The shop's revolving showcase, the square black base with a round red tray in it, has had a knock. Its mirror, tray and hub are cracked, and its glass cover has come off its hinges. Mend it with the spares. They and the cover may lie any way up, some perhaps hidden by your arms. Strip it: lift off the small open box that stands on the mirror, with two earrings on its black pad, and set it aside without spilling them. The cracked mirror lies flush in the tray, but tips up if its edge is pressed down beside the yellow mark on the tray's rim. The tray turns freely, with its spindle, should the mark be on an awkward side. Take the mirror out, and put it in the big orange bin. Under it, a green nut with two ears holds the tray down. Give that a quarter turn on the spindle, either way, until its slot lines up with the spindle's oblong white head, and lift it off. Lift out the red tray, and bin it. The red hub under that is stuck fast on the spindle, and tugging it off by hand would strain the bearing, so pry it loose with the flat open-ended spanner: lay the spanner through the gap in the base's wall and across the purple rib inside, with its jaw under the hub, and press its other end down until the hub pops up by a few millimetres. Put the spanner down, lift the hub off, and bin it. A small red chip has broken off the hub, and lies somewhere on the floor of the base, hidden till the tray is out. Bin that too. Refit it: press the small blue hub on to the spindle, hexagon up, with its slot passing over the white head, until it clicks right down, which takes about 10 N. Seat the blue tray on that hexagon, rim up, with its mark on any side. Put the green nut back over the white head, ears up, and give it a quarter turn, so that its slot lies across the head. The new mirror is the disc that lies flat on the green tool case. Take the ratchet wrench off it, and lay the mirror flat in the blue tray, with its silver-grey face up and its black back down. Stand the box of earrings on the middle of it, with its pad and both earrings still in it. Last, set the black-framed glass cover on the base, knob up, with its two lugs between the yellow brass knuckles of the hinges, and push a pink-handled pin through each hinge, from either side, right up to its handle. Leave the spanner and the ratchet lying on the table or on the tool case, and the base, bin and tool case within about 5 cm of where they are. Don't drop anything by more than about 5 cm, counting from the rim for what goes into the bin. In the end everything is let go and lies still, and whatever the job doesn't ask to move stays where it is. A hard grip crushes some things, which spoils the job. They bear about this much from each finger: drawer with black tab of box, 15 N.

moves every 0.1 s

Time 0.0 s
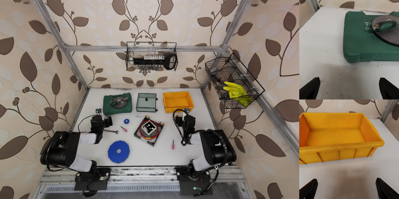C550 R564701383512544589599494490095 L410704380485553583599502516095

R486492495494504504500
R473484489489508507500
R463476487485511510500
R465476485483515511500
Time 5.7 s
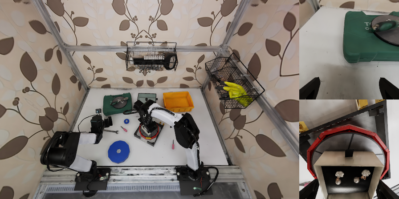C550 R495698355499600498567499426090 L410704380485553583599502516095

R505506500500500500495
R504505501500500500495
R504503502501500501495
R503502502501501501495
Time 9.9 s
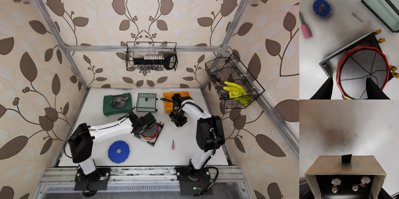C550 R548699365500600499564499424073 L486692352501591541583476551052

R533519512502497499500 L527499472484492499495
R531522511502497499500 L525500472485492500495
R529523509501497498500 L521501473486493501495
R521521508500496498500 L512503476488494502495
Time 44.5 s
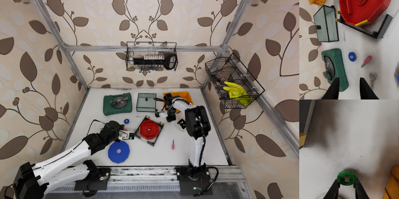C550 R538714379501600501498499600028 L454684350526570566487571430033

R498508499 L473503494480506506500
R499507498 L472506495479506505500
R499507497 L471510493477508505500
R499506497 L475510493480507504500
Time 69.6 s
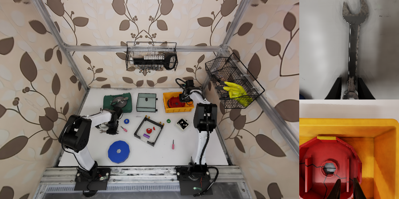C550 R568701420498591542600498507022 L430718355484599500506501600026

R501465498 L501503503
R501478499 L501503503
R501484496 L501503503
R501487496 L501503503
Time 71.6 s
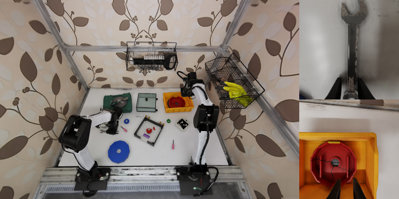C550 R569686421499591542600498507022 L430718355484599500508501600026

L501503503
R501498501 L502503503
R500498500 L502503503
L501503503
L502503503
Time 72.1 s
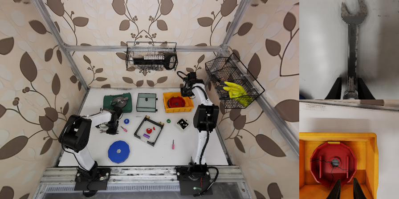C550 R569686421499591541600498507022 L430718355484599500508501600026

L501503503502500499473
L502503503502500499473
L501503501501500499489
L501503500500500499490
L501503500500500499490
L500484499
L499466497
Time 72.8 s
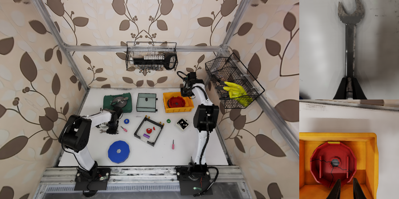C550 R569686421499591541600498507022 L430718356484599501508500600011

L507459493500508499490
L515454491501516499490
L522458487501523498490
L524465483499527499490
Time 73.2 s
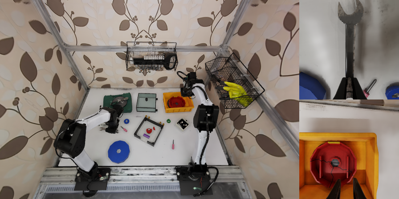C550 R569686421499591541600498507022 L433709354485599503518499598011

L523469483499528500490
L523470485499529499490
R500498500 L524471486500529499490
R500498500 L524471486501529498490
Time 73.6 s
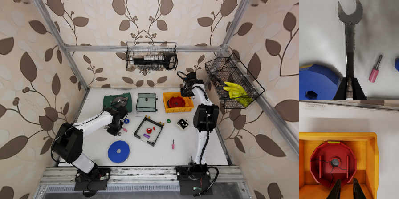C550 R569686421499591541600498507022 L440703349486599505544502590011

R500498500 L525473486501529498490
R500498500 L525474486501529498490
L525476487501529498490
L525478487501529497490
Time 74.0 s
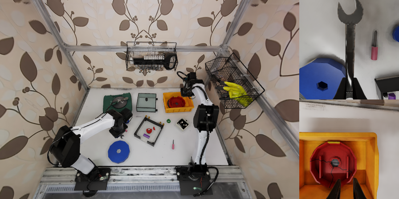C550 R569686421499591541600498507022 L447699344487599507568503573011

L525479487501528497490
L526480487501528496490
L527481487501529496490
L528483487501529496490
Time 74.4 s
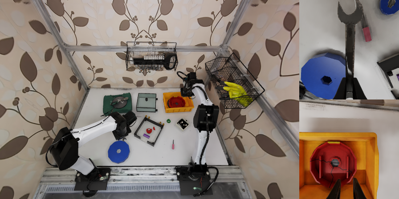C550 R569686421499591541600498507022 L454698339489599509587505548011

L529485487501529495490
L529486487501529495490
L530487488501529494490
L531489488501529494490
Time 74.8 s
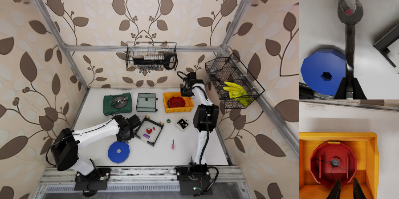C550 R569686421499591541600498507022 L459698335491599510597506525011

L533491489501529494490
L534494489501529494490
L534497489501529494490
L534500488500529494490
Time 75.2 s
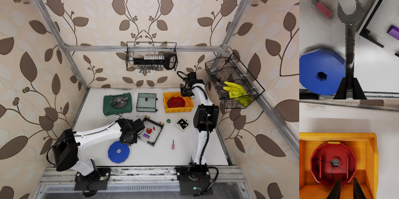C550 R569686421499591542600498507022 L467698330496599511600505494011

L534504488500529494490
L534507487500530495490
L533510486499530495490
L532513485499530495490
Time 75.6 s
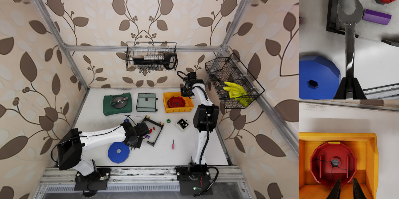C550 R569686421499591542600498507022 L475702327500599510594503467011

L524509489499522495490
L519510495500514495490
L515511500500507495490
L513513501500504496490
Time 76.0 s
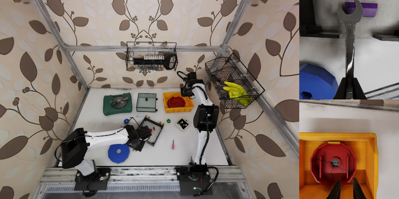C550 R569686421499591542600498507022 L477706325502600509589503454011

L512513501500503496490
L512507501500502495490
L511505501500501495490
L511504501500501495490
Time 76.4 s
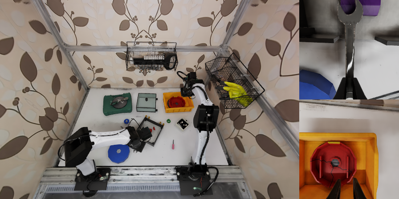C550 R569686421499591542600498507022 L478710326502600509588503453011

L510506501500501496490
L509504500500501496490
L509502499500502496490
L508502498499502496490
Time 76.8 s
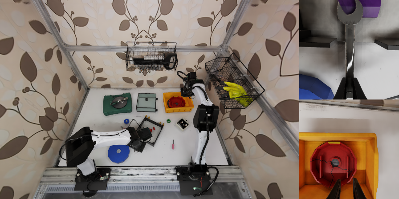C550 R569686421499591542600498507022 L479712326503599510588502453011

L507503498499501497490
L506503498499501497490
L505503497499501498490
L505503497
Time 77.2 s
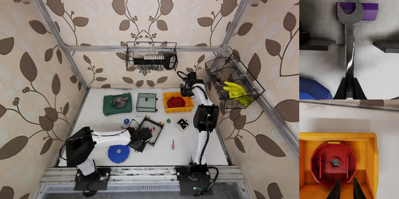C550 R569686421499591542600498507022 L480712326504599511588501453011

L504502496
L503502496
L503502496
L503502496
L503502497
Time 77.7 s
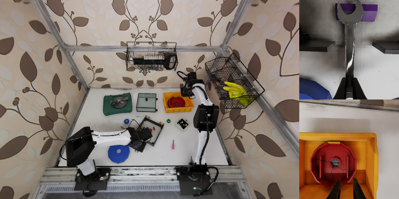C550 R569686421499591542600498507022 L480713327505599511588501453011

L502502497
L502501497
L501501498
L501501498
L501501498
L501501498
L501501498
L501501498
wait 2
L504500499499502499490
L506500500
L506499501
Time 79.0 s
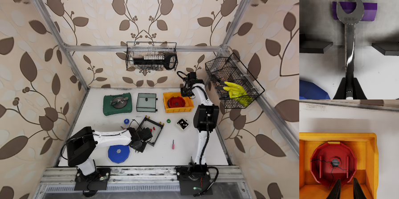C550 R569686421499591542600498507022 L481714326505599510588500453011

L506498501
L506496501
L505495501
L506495501
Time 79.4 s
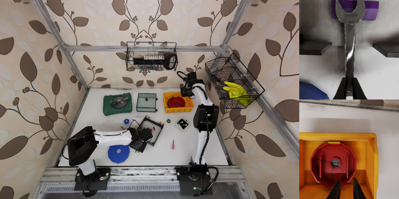C550 R569686421499591542600498507022 L481714326505599510588501453011

L505495501
L505494501
L503495502
L501495503
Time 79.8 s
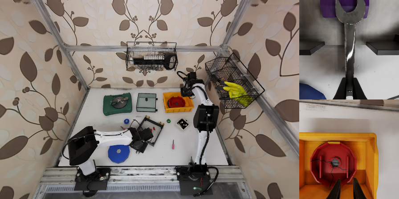C550 R569686421499591542600498507022 L482714325506600507587498451011

L500496505503500500490
L500496506504499500490
L500496505503499500490
L500496505503499500490
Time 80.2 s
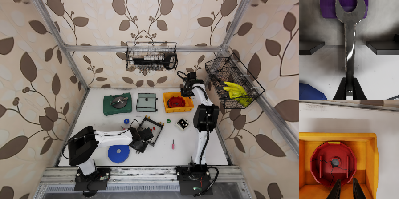C550 R569686421499591542600498507022 L482714325506600507587498451011

L500497504
L500497503
L500498502
L500498501
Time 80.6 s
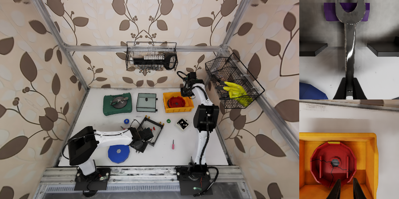C550 R569686421499591542600498507022 L482714326505599509587500451011

L500498501
L501498501
L501498500
hold
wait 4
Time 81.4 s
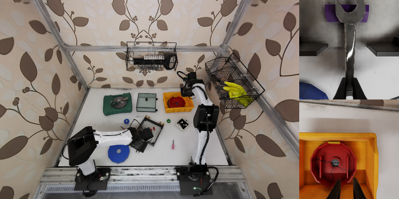C550 R569686421499591542600498507022 L482713326506599509587500451011

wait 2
L500498501493500504490
L500495501486500509490
L502498504487500508490
L498508503489501508490
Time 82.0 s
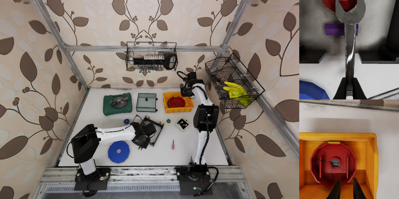C550 R569686421499591542600498507022 L486708329505600505588498452011

L491515499491502508490
L492515498492502507490
L494516500493502507490
L493517499494502506490
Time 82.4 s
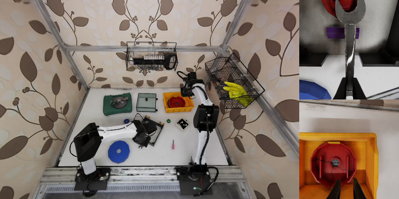C550 R569686421499591542600498507022 L486708331503600503588498452011

L495518501494502506490
L497519503495502505490
L498519506495501504490
L498519505496501504490
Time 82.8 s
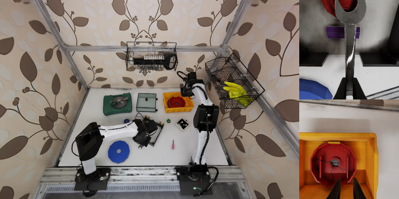C550 R569686421499591542600498507022 L486708331501600501587499451011

L497519504497501503490
L498519504497501503490
L498519504498501503490
L498519504498500503490
L498519504498500503490
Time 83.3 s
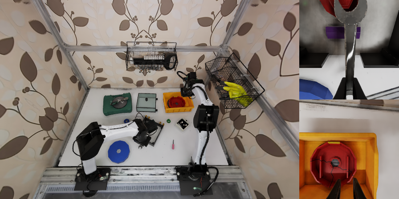C550 R569686421499591542600498507022 L486709331500600499587499451012

L498517504498500502490
L498511504
L498505503
L498502502
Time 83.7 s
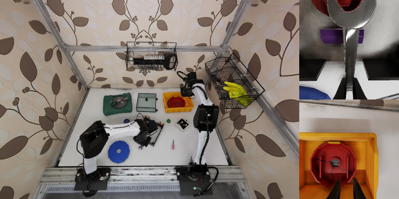C550 R569686421499591542600498507022 L486712331499600497587499450011

L498500502
L498500502
L498499502
L498499502
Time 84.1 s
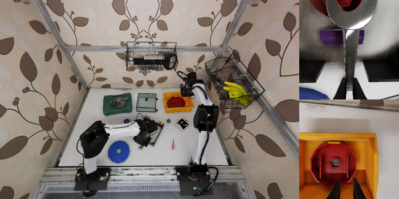C550 R569686421499591542600498507022 L486713331500600497587499450011

L498499501
L498498501
L498498501
L498498501
L498498501
L497494498
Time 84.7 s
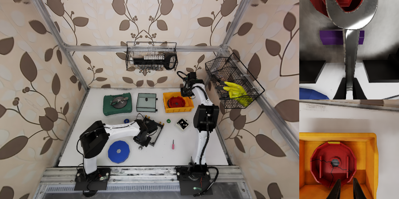C550 R569686421499591542600498507022 L486713331500600497587499450011

L496489496
L494487491504499499490
L492485486506500497490
L491483480507500495490
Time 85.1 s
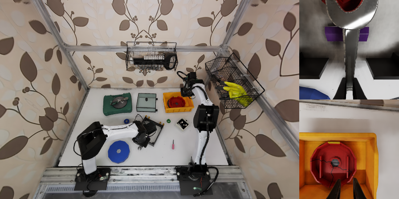C550 R569686421499591542600498507022 L485713331500600500587500451011

L491481478508500495490
L499486482509501492490
L505491484510503490490
L507495488511502489490
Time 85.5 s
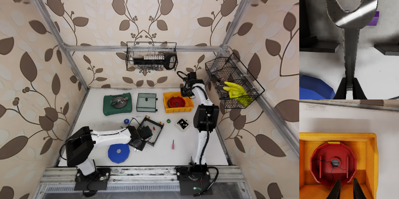C550 R569686421499591542600498507022 L479711328503599514589503454011

L508496491512502488490
L511495492513503487490
L512494493513503487490
L514492494509503489490
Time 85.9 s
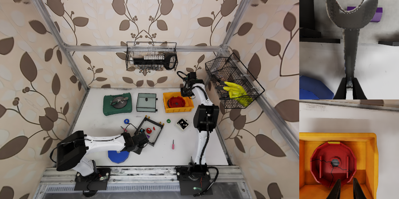C550 R569686421499591542600498507022 L477712327509596527589504455011

L515490495505503491490
L515494495502504493490
L512500492500504495490
L509505490499505497490
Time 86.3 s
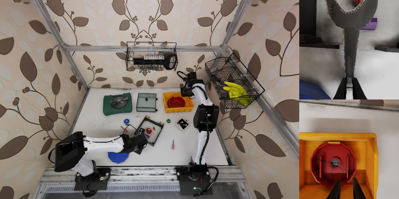C550 R569686421499591542600498507022 L479712329513594532590502456011

L509507489498505498490
L507508488497505498490
L506511486496505499490
L505513485496506500490
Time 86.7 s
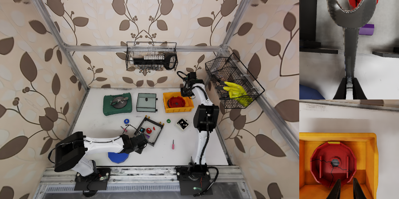C550 R569686421499591542600498507022 L480712330516593534590501456011

L503516484495506501490
L502518483495506502490
L501518482494506503490
L500518481493506503490
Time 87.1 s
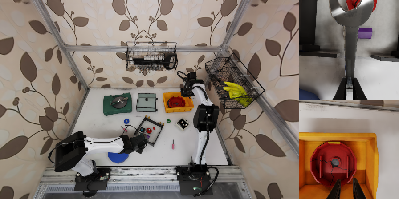C550 R569686421499591542600498507022 L481712331518591537590500457011

L499517480493506504490
L498517480492506504490
L498517480492506504490
L498517479492506504490
L498517479492506504490
L498517480492506504490
L498517479492506504490
L498517479492506504490
L498517479492506504490
L498517479492506504490
L498517480492506504490
L500500500500500500490
hold
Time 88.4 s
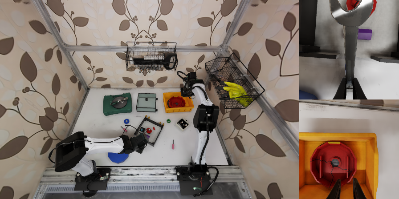C550 R569686421499591542600498507022 L481712332518591538590500457011

L501501498
L503501494498503500490
L505502491498504500490
L505502491498504500490
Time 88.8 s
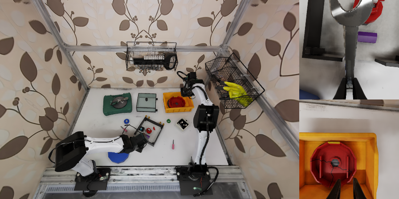C550 R569686421499591542600498507022 L480712333517590540591501459011

L505502490497504500490
L504496492497503500490
L504489493497503500490
L504484493497503500490
L505477494498503499490
L507478487496505498490
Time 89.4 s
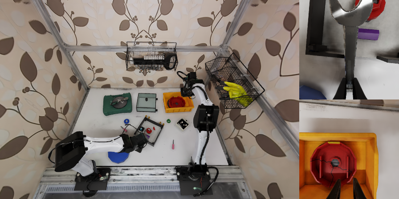C550 R569686421499591542600498507022 L479711332514592538591503459011

L507480479494507498490
L506485473493508499490
L505489473492508500490
L504489477493507499490
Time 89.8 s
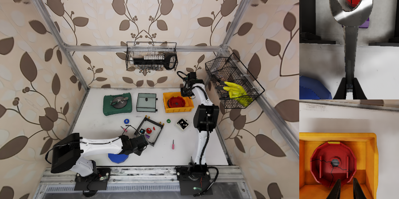C550 R569686421499591542600498507022 L479709326514594532588503453011

L505488485495504498490
L506487491497503497490
L508491494498502497490
L508494495498502496490
